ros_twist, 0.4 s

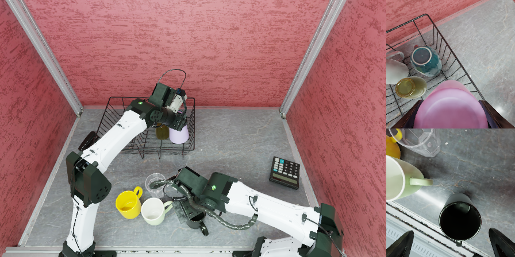R 149 -61 152, 22 23 -95, 51 -86 -9, 98. L 471 -4 224, 53 -36 -77, -53 -85 3, 67. Camera -107 -58 879, 63 -1 -78, 0 -100 1

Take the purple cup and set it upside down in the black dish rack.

right_twist: {linear: {x: -0.009, y: -0.006, z: -0.006}, angular: {x: -0.09, y: 0.00, z: 0.01}}
right_gripper: {position: 0.099}
left_twist: {linear: {x: -0.001, y: 0.000, z: -0.027}, angular: {x: 0.01, y: 0.00, z: -0.02}}
left_gripper: {position: 0.026}
